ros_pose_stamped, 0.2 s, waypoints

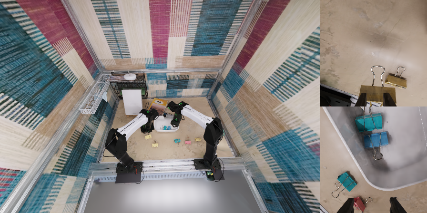R 293 -76 142, -1 8 -100, 89 -45 -5, 40. L 234 166 134, -3 15 -99, 27 -95 -15, 19. Camera -111 51 901, 63 -1 -78, -4 -100 -2
right_pose: {position: {x: 0.2926, y: -0.0759, z: 0.1419}, orientation: {x: -0.852, y: -0.522, z: -0.016, w: 0.037}}
right_gripper: {position: 0.0402}
left_pose: {position: {x: 0.2336, y: 0.1655, z: 0.1342}, orientation: {x: -0.987, y: -0.139, z: 0.005, w: 0.076}}
left_gripper: {position: 0.0190}

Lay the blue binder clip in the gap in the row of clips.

right_pose: {position: {x: 0.3229, y: -0.0627, z: 0.1348}, orientation: {x: -0.775, y: -0.629, z: 0.007, w: 0.056}}
right_gripper: {position: 0.0404}
left_pose: {position: {x: 0.1944, y: 0.1911, z: 0.1438}, orientation: {x: -0.998, y: 0.003, z: -0.022, w: 0.063}}
left_gripper: {position: 0.0076}
